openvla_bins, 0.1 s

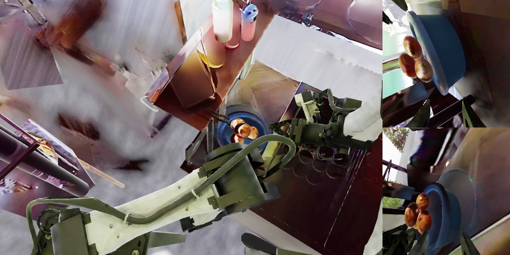R 251 -1 806, -78 -17 61, 61 4 79, 39. L 92 87 794, 24 -64 73, -28 68 68, 39. Camera 827, -9 -37 -92

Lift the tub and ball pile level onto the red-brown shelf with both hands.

126 127 130 129 128 128 101 128 126 129 128 128 128 105
